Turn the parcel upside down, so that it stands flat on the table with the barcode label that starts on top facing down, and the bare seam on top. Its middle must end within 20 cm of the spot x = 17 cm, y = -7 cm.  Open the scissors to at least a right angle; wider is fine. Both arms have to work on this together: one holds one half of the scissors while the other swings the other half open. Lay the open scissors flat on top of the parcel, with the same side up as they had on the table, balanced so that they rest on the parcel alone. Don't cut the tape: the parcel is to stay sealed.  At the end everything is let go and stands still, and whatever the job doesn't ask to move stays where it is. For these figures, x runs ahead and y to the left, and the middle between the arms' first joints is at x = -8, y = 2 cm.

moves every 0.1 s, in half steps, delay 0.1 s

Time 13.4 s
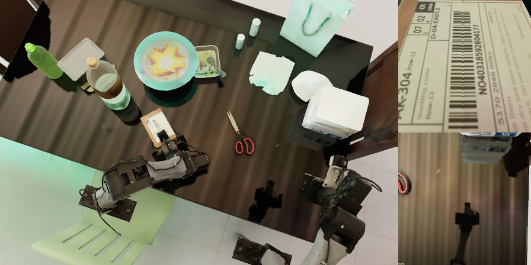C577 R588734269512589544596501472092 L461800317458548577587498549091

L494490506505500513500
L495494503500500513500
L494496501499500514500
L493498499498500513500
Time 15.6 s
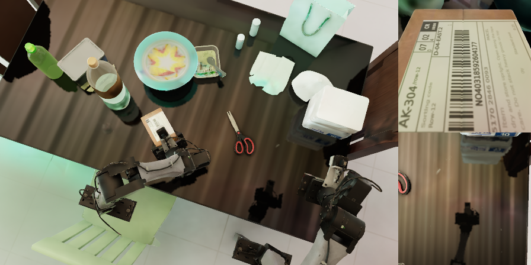C577 R588734269512589544596501472092 L462792317459554573587498549080

L502452483449504480490
L507460478446506479490
L509460475447506476490
L513458473448506471490
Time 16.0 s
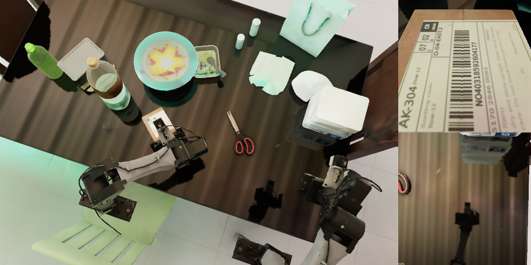C577 R588734269512589544596501472092 L464786316466575557587501550080

L514456470449506468490
L515458469449506468490
L519460467448506466490
L522462468450506465490
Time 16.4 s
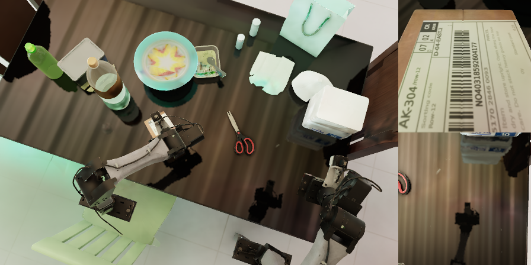C577 R588734269512589544596501472092 L465783313477590536587503550080

L522466465449506464490
L524470465449506464490
L526476464448506462490
L527482465446506463490
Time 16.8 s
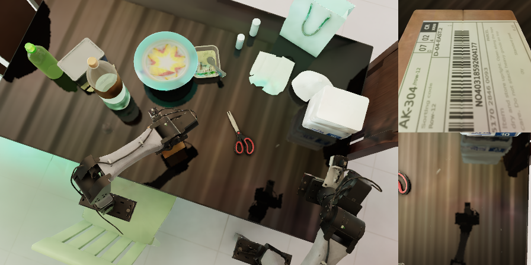C577 R588734269512589544596501472092 L467780311490599514587502550080

L529490464446506463490
L530496466444506462490
L530496466444506459490
L530502471447504460490
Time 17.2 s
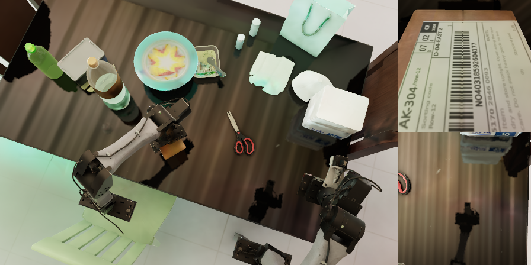C577 R588734269512589544596501472092 L468781308503599489587503550080

L529506473452504460490
L529506473458504463490
L526502477471504470490
L523500479481504476490
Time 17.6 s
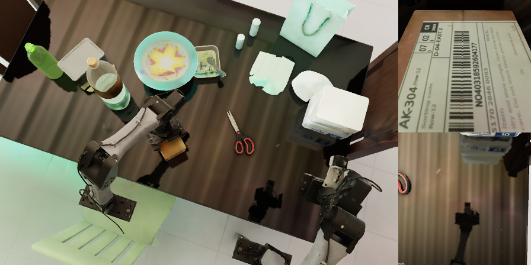C577 R588734269512589544596501472092 L470785307513595470587503549080

L519496481486502482490
L515502485487500484490
L513508486488500486490
L513512486489500488490
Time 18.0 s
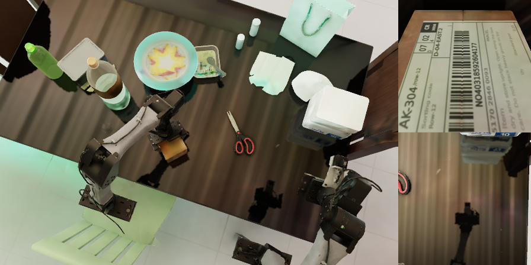C577 R588734269512589544596501472092 L470785306515593467588502548080

L514514488491498487490
L515508490493498486490
L516506492493498486490
L514506493493500486490
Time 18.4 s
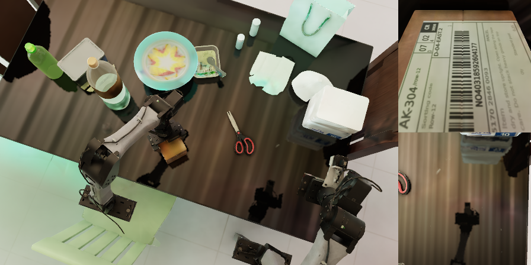C577 R588734269512589544596501472092 L470786306516593466588503548080

L514506493495500487490
L514506493495500487490
L516506492493500488490
L516504492496500488490
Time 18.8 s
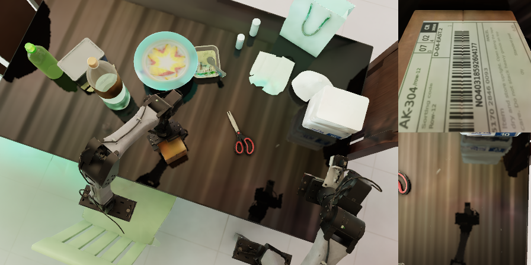C577 R588734269512589544596501472092 L470786306517592465587503549080

L516504492496500488490
L516504492496500488490
L511502494496500493514
L504502495498500496513
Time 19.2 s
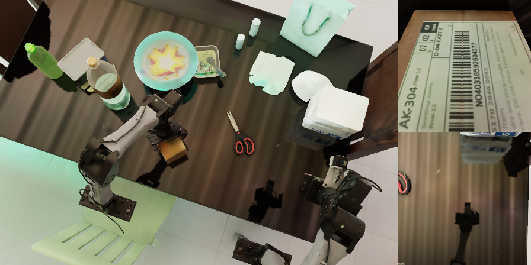C577 R588734269512589544596501472092 L470786306517592465587503549081

L503500496499500498510
L504500498512502505500
L502502499526502511500
L503500501538502516500
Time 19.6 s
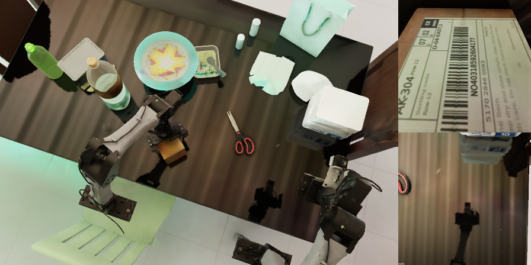C577 R588734269512589544596501472092 L470787305515593466588504548091

L501492506546498519500
L500484518552496518500
L498484522555494518500
L496488522553492519500
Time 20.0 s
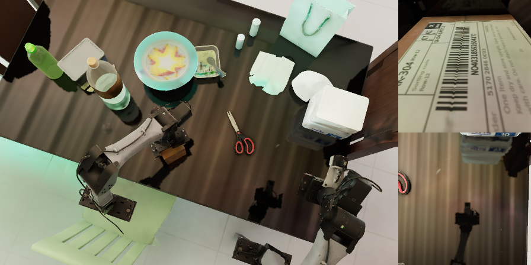C577 R588734269512589544596501472092 L470788303503599483589505545091

L497488524555492518500
L496486527555492518500
L495484525557494517500
L496480527557494517500
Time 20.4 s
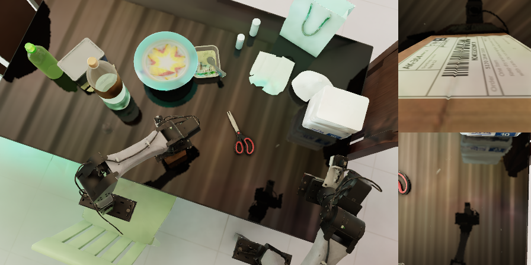C577 R588734269512589544596501472092 L470789303490599505589507545091

L494478528559494517500
L494478528559494517500
L493478526559494517500
L493478526559494517500
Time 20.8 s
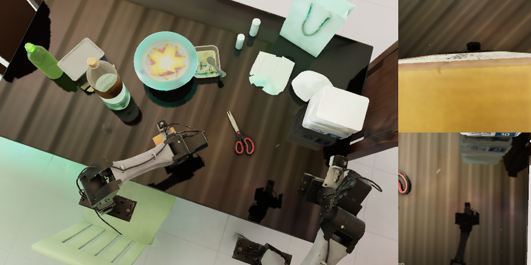C577 R588734269512589544596501472092 L470789304479593529589507545091

L493480526559494517500
L491484525558494519500
L490490524557494522500
L491494521542494516500
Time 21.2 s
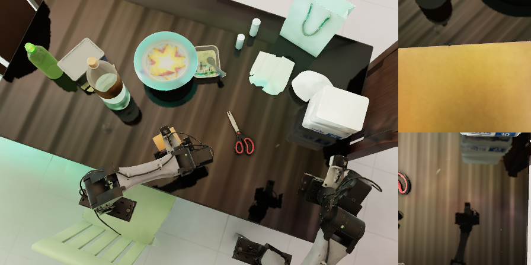C577 R588734269512589544596501472092 L470787305471581551589503546091

L491492518530494509500
L491490516517496502500
L491490514513498502500
L492492511511498503500
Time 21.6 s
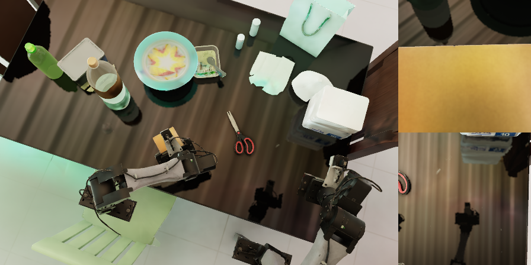C577 R588734269512589544596501472092 L470787306467574558588502547091

L494492510511498503500
L493494508508498502500
L494498506
L495500503
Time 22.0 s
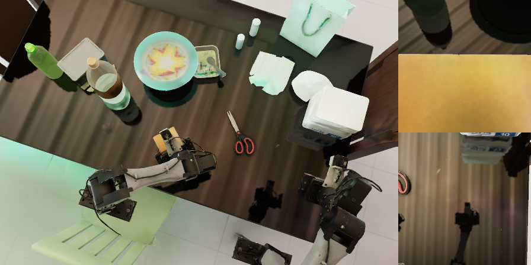C577 R588734269512589544596501472092 L469786307466571561588500548091

hold
hold
hold
L499502498498500501478
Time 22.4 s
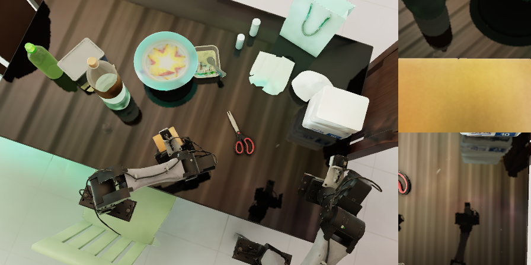C577 R588734269512589544596501472092 L469786307466571562588500548091

L499502498498500501478
L502502499498500501487
L502502499498500501488
L502502499498500501488
L502502499498500501488
L505472497487500493490
L511444494475498486490
L521440489461496478490
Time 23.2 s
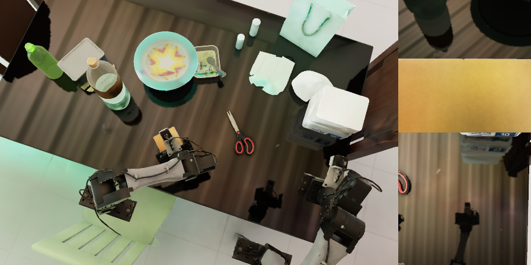C577 R588734269512589544596501472092 L469786307465572561587501549083

L527442486453496471490
L527456479450498470490
L531464472447500469490
L540468470447500465490
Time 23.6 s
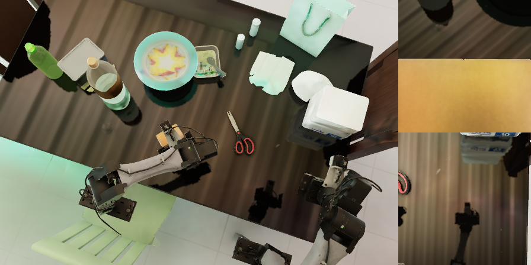C577 R588734269512589544596501472092 L473781307472586543585502553083

L548474470446500463490
L553484467446500463490
L558492465446500463490
L562496463445500461490
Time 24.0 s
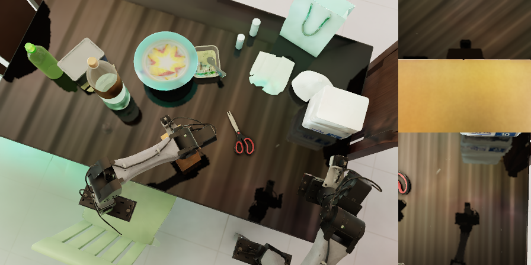C577 R588734269512589544596501472092 L479780306484596521583501556083

L567494464446500458490
L570494465446500454490
L574494465448500453490
L577494466449498450490
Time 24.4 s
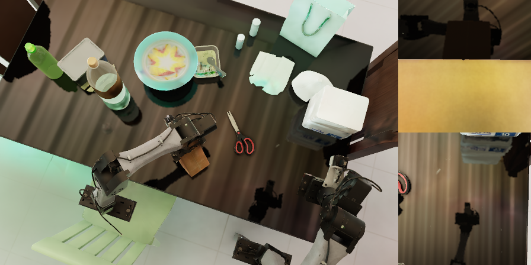C577 R588734269512589544596501472092 L484783303496600497581505558083

L584494471449498446490
L586494475451498442490
L591496475449498439490
L589500476451498438490
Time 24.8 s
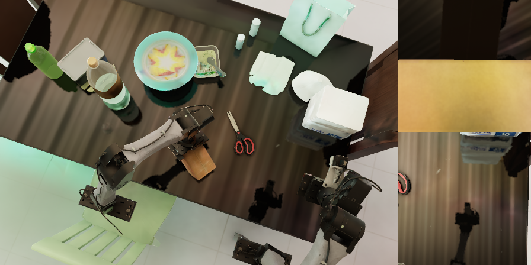C577 R588734269512589544596501472092 L490788300510596475579508561083

L582504475449498439490
L569508477453496441490
L559510478458498446490
L553508481465498451490
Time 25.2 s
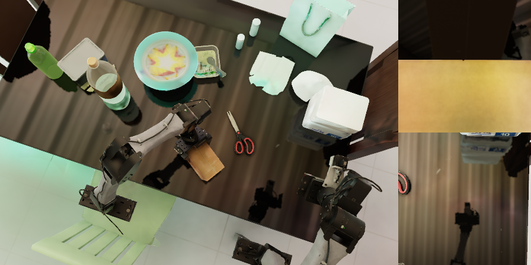C577 R588734269512589544596501472092 L496793299528586457577506563083

L549504485472500456490
L544502486481502465490
L537502489489502472490
L529498491492502477490
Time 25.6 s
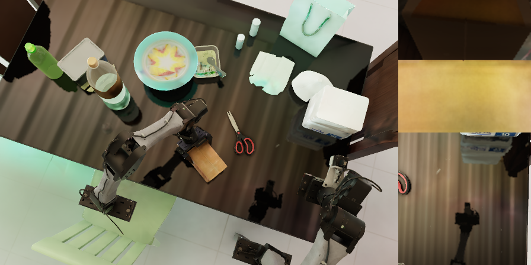C577 R588734269512589544596501472092 L499796298538576448577505564083

L526498493494502480490
L524502494494502480490
L524504494495502482490
L521508493495502482490
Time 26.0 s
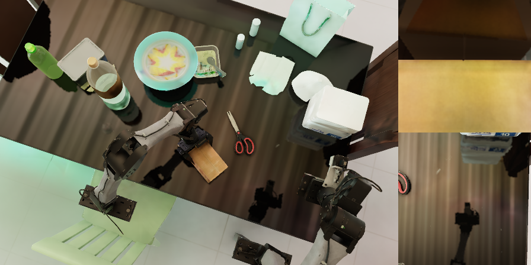C577 R588734269512589544596501472092 L500798298540575447577504564083

L520506494496502484490
L518504495497502486490
L518502495496502488490
L518500495496500488490
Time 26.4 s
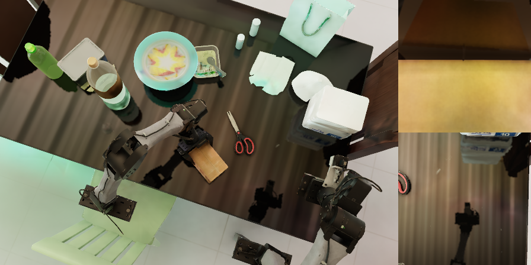C577 R588734269512589544596501472092 L500798298542574447577502564083

L518500495496500488490
L516500496498502488490
L514500497497502490490
L512498496498502492490
L510498497499500494490
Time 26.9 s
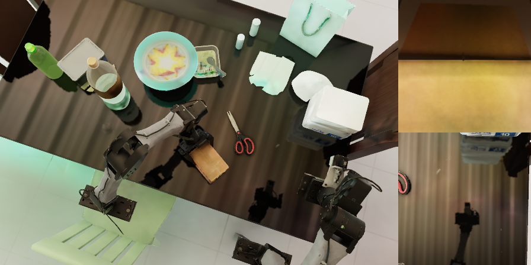C577 R588734269512589544596501472092 L501799297544572446577501564083

L506496499
L506496499
L506496499
L506494499
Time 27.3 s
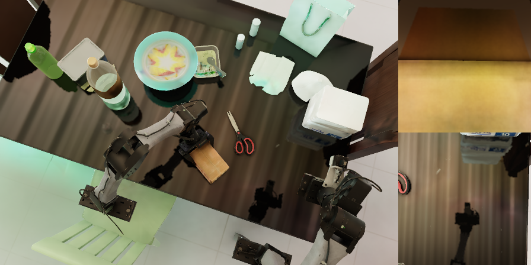C577 R588734269512589544596501472092 L501799297544571446577501564083

L505494497
R490518512503494501460 L501496497499500498514
R481536524506486499460 L498498496498500501510
R471550536509480500460 L498448496509500491508
R466542543514476497467 L495398498517500482500
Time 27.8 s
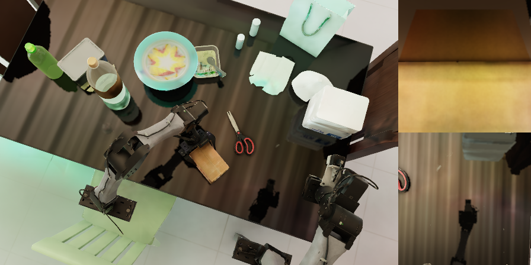C577 R586739269510590542596502474049 L502799297545571446578499563091

R465530550520474496476 L491360496530502475500
R466530552523472497492 L493330499540504470500
R467532554523472497500 L488358490549510476500
R465532554523472497500 L480404483552514491500
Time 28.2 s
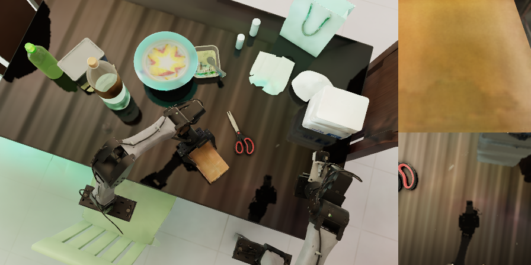C577 R582749274504589545599503484022 L503783296553571454577481561091

R465530557525472496500 L471448479555516501500
R464528555525472496500 L468464483557518506500
R464528555525472496500 L467466488562516506500
R464528555526470498500 L469460494565516504500
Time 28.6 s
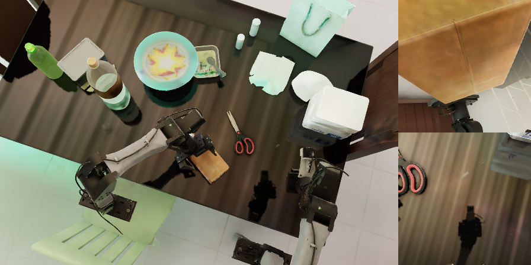C577 R577758280499587549600503496022 L501775289550579464582468547091

R464528555524470499500 L469460496567516503500
R465530557524470499500 L470460500567516503500
R461532559524470499500 L470460503569516502500
R461540559521470498500 L471458504569516502500
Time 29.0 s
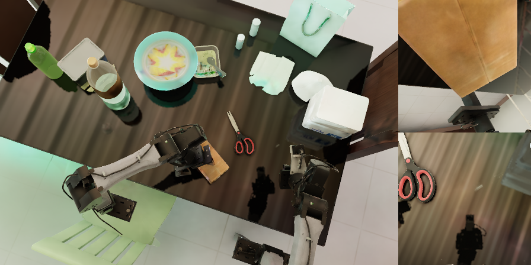C577 R572765286494583555600503508022 L498772283546587479588460527091

R460542557520470499500 L472456506571516501500
R460540557520470499500 L473454510571514501500
R460540557521470500500 L473454512570514499500
R460540557521470500500 L473452514572512498500
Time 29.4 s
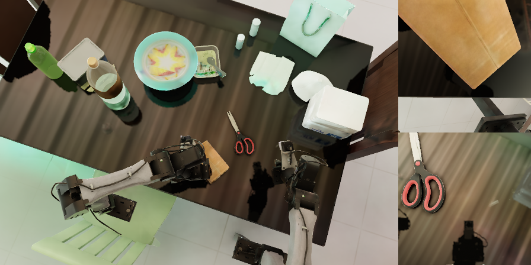C577 R567774292487581557598502519022 L496770277543590497590458504091

R459542556521470500500 L473450514572512498500
R459540556521470500500 L476446515571512497500
R458540554521470500500 L475444518571512497500
R458540554521470500500 L475442520572510496500
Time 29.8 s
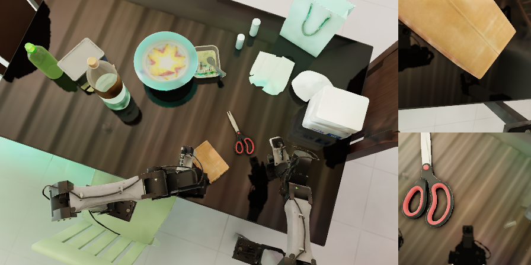C577 R563783298480578559595501531022 L493768272542589515590461482091

R458540554521472500500 L476440519571510494500
R457542552521472500500 L476438519571510494500
R460542553519476501500 L476436519570510492500
R462542552519478501500 L476434519572508491500
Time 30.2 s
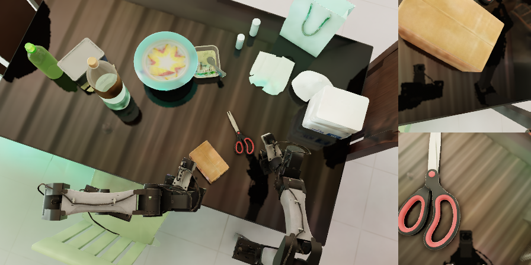C577 R558792304474576560591499540022 L491766267544583533587470460091

R470524538516482501500 L481438528556502491500
R477506526514486501500 L487444539540494490500
R482492514512490501500 L489448544527490488500
R484494508508490502500 L489452540521490489500
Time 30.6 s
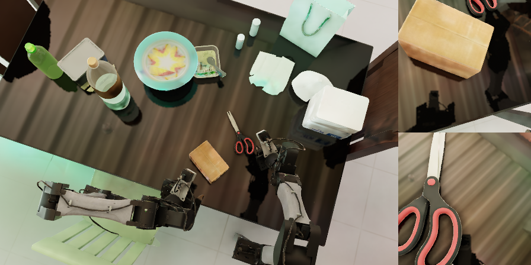C577 R556797309471573562589497545022 L490764265547576545583479449091

R484498504505492502500 L492454536519490488500
R484500504505492502500 L491456534517490489500
R486500503504494503500 L491462530515492490500
R491502500 L494472523511494492500
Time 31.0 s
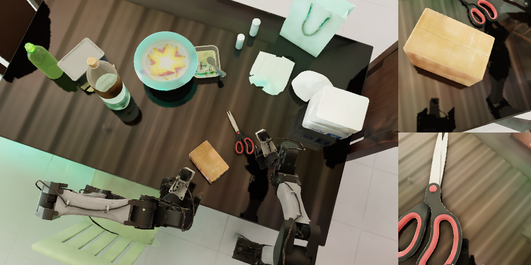C577 R555796310470571563588496547022 L489761267548573549583479449091

R495504498 L497484515507496496500
R499504498 L500494509
R499504498
hold
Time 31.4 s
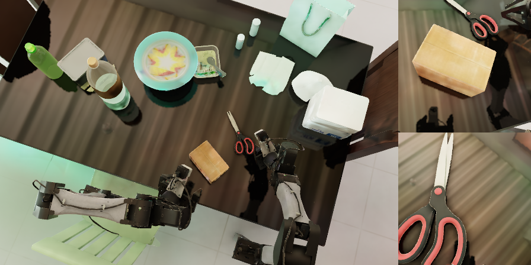C577 R554796310468571563588497548022 L488758270549569553584479450091

hold
L503500496
L503500496
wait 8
R493516513496496500500
R485530526494494501500
R487524527496494500500
